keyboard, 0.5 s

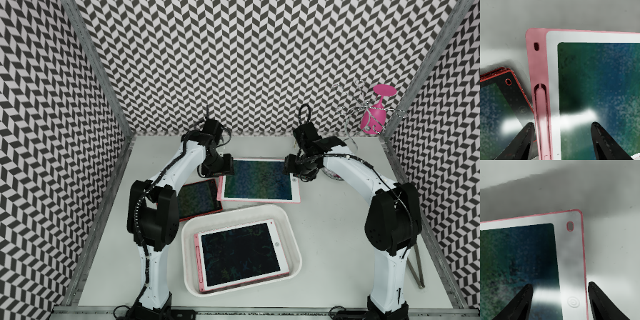R 185 767 564, -21 92 33, 96 25 -11, 55. L -53 765 563, 29 93 22, 96 -29 -6, 53. Camera 882, 0 77 63, 100 0 0

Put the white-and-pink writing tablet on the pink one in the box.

R> a12 s42 k1 q4 L> a16 f1 s50 q3 x1
